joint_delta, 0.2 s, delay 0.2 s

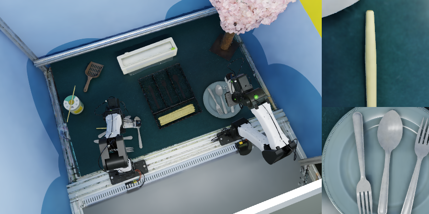R joints 7 47 58 -78 3 7, 164 -293 189, 39 0 -92, 0 -100 0, 22. L joints -8 90 47 -46 -2 98, 242 275 13, 1 3 -100, -96 30 0, 4. Camera -124 168 1364, 28 -10 -95, -33 -94 0

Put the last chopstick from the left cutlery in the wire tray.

R500500500500500500501 L500434641293502500496
